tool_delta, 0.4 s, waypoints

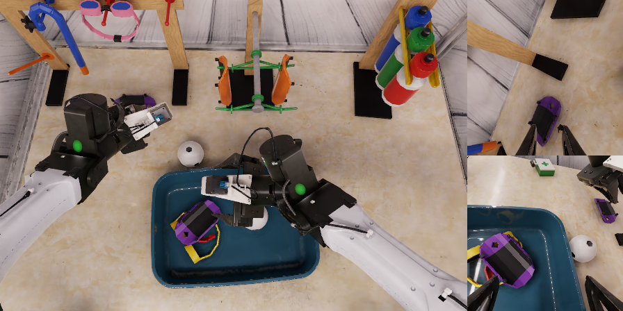R -28 630 148, -80 59 14, 5 -16 99, 93. L -205 638 329, 28 61 74, 39 64 -66, 28. Camera 754, 0 94 34, 100 0 0

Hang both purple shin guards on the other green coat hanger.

R528480515519470474501 L451494485493471532501
